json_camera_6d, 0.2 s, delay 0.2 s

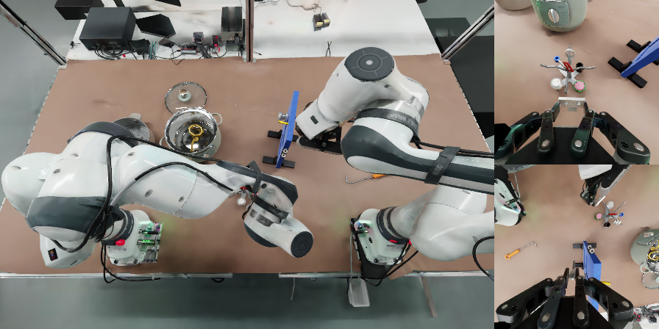R 209 -90 660, 4 21 98, -98 -19 8, 14. L 59 178 830, -23 -7 97, 82 -55 15, 53. Camera 935, -1 -35 -94
{"right": {"position": [0.209, -0.090, 0.660], "rotation": [-0.201, 0.958, -0.203, -0.979, -0.189, 0.079], "gripper": 0.014}, "left": {"position": [0.059, 0.178, 0.830], "rotation": [-0.521, -0.834, -0.180, 0.823, -0.547, 0.154], "gripper": 0.053}}

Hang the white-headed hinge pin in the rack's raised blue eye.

{"right": {"position": [0.209, -0.090, 0.660], "rotation": [-0.200, 0.958, -0.204, -0.979, -0.187, 0.078], "gripper": 0.000}, "left": {"position": [0.051, 0.171, 0.837], "rotation": [-0.518, -0.834, -0.190, 0.820, -0.547, 0.169], "gripper": 0.013}}
